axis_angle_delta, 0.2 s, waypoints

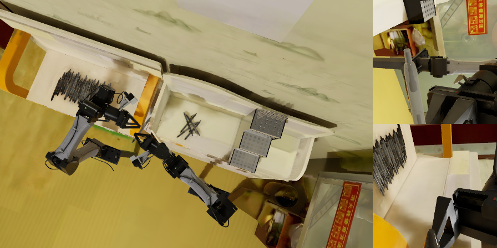R 140 107 286, 22 95 -21, 11 19 98, 10. L 186 124 310, -2 -92 -38, -18 -38 91, 81. Camera 112 -140 1508, 13 5 -99, 36 -93 0

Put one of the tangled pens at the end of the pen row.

right position: -0.1 1.4 3.9; rotation: 0.82 -0.58 0.02 9.5; gripper: 0.0
left position: -0.3 -1.1 0.8; rotation: -0.44 0.90 -0.05 9.3; gripper: 6.4
